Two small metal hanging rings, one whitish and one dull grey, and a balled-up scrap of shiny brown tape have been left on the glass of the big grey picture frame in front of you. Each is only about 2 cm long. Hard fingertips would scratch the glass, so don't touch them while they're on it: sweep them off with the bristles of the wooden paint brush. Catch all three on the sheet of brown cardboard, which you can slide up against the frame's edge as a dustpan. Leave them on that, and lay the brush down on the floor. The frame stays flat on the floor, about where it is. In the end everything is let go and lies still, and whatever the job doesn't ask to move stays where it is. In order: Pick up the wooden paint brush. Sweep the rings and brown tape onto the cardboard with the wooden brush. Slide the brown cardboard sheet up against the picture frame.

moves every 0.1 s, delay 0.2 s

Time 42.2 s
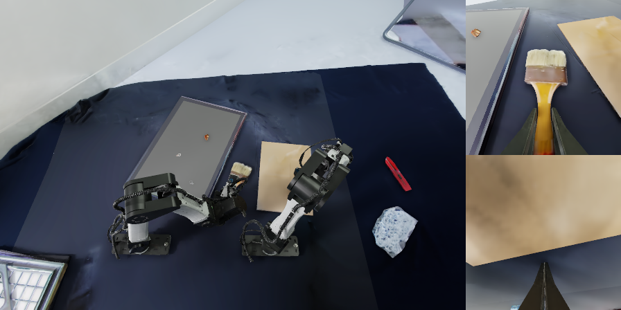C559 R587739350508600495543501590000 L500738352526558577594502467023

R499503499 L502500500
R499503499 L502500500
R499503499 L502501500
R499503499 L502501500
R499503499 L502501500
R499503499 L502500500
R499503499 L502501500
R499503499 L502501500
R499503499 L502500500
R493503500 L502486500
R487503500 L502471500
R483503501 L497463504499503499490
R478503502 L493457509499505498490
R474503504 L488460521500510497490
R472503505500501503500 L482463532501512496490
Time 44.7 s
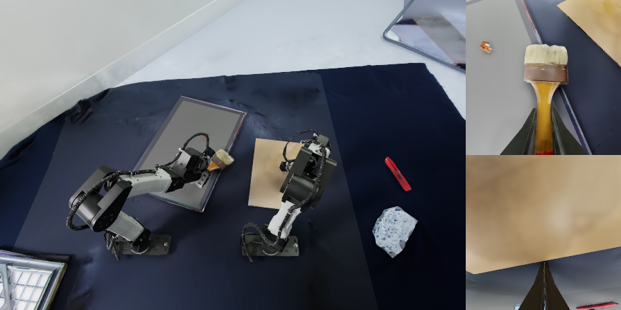C559 R573739358514599496544498590000 L471730371541578547573503432023

R467503503499501507500 L480468541508524500490
R467503502499501507500 L480468542509524500490
R467503502499501507500 L477468543509524500490
R469503500498501506500 L476468543510524500490
R469503499498501506500 L475468543510524501490
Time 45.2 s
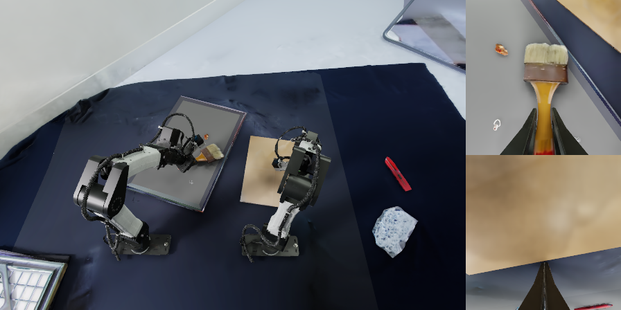C559 R565739362514599497543497590000 L457728383547584528555498416023

R470503499498501506500 L474469542511524501490
R470503498497501505500 L473469541510525501490
R470503498497501505500 L472470541510524500490
R470503498497501505500 L471471541510524500490
R472503497496501505500 L470472538509523501490
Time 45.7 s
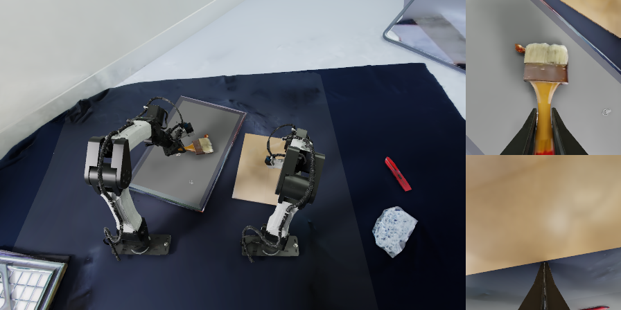C559 R558739365513599499543496590000 L445725395548586515536496407023

R473503496496502505500 L469473536508523501490
R473503496496502505500 L468474534507523501490
R472503496496501505500 L478477523507517500490
R471503496496501505500 L488481511507511500490
R472503495496501504500 L496482502506507499490
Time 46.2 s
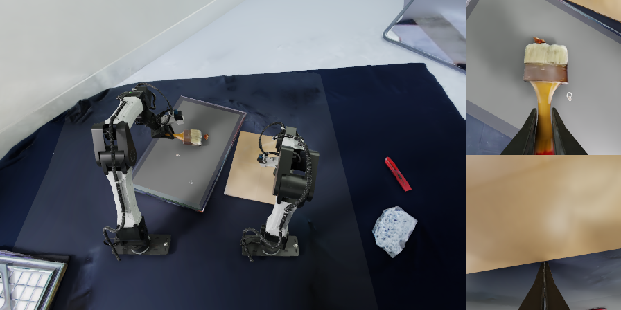C559 R551739367513599499543496590000 L433722408548588501511495401023

R473503496496501505500 L497482508509504499490
R479503495496501505500 L497482514511502499490
R485502494496501505500 L497483517512501500490
R492493493497501505500 L498483517511501500490
R496484491497500506500 L498484516510500499490
